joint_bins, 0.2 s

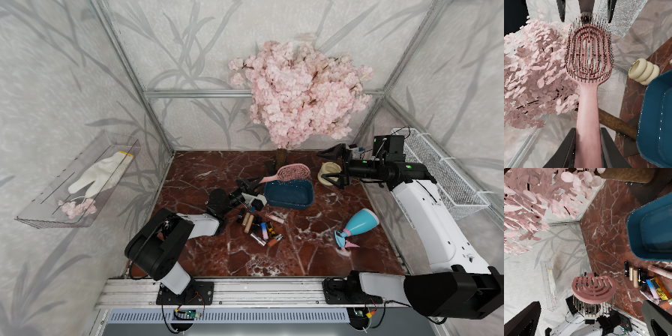R joints -3 78 82 -49 -51 52, 341 -192 332, 49 75 -44, -24 -37 -90, 95. L joints -29 97 34 74 27 60, 343 22 240, 54 -83 17, -27 -36 -90, 26. Camera -54 58 797, 64 0 -77, 0 -100 0

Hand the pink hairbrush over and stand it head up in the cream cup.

128 128 129 127 128 128 254 128 127 128 127 128 129 0
